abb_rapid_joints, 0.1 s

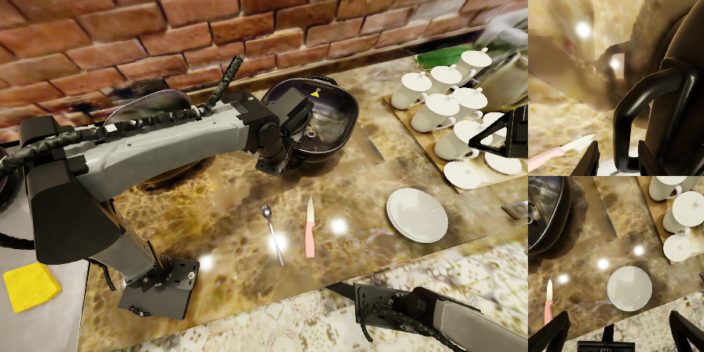R joints -12 77 97 -84 -7 -12, 276 -348 311, 45 3 -89, 3 -100 -1, 93. L joints -44 110 90 -53 -2 -116, 314 15 117, 23 -17 -96, 92 -29 28, 36. Camera 57 -1 567, 43 11 -90, 14 -99 -6
T_ROB_R: MoveAbsJ [-12.1,77.3,97.1,-83.6,-6.8,-11.7], vmax, fine, tool0;
T_ROB_R: g_MoveTo 93.2;
T_ROB_L: MoveAbsJ [-44.0,110.1,89.8,-53.1,-2.3,-115.6], vmax, fine, tool0;
T_ROB_L: g_MoveTo 36.3;

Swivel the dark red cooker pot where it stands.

T_ROB_L: MoveAbsJ [-43.3,110.3,88.6,-51.5,-1.7,-114.4], vmax, fine, tool0;
T_ROB_L: g_MoveTo 36.7;
